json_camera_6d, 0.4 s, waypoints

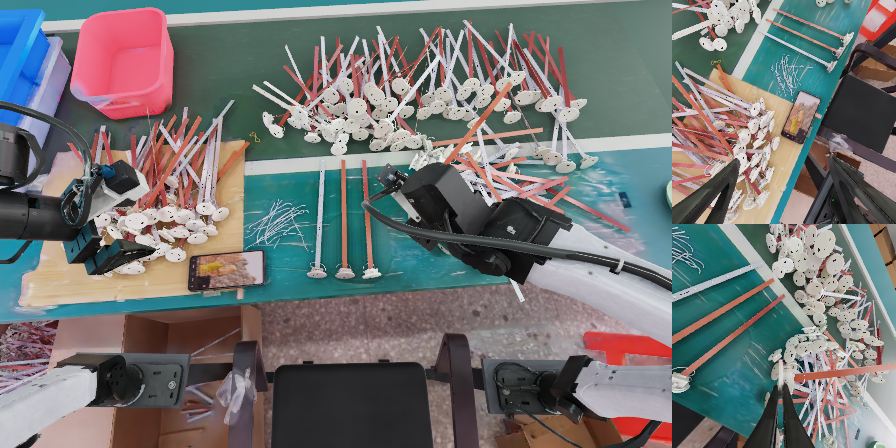R 149 -35 605, -10 -29 95, 62 -77 -17, 3. L -313 3 527, 46 9 88, 49 80 -34, 91. Camera 708, 0 -37 -93
{"right": {"position": [0.149, -0.035, 0.605], "rotation": [-0.780, -0.571, -0.254, 0.618, -0.767, -0.173], "gripper": 0.003}, "left": {"position": [-0.313, 0.003, 0.527], "rotation": [0.740, -0.588, -0.326, 0.489, 0.804, -0.339], "gripper": 0.091}}

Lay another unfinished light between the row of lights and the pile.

{"right": {"position": [0.128, 0.028, 0.590], "rotation": [-0.938, -0.133, -0.321, 0.140, -0.990, 0.001], "gripper": 0.000}, "left": {"position": [-0.313, 0.003, 0.527], "rotation": [0.740, -0.588, -0.327, 0.490, 0.804, -0.338], "gripper": 0.092}}
